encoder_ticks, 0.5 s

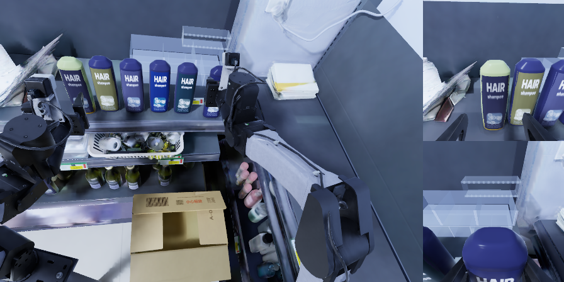R joints 33 118 90 13 13 1, 539 0 234, 91 33 -25, 35 -94 2, 55. L joints -13 52 19 30 -31 -4, 327 332 236, 94 33 -5, 33 -94 2, 66. Camera -1 2 698, 58 -4 -82, 21 -96 20
2425,3387,3077,2199,2194,2058,55,1902,2644,2269,2386,1692,2005,66

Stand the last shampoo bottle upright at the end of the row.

2432,3398,3104,2236,2196,2064,15,1902,2644,2269,2386,1692,2005,65
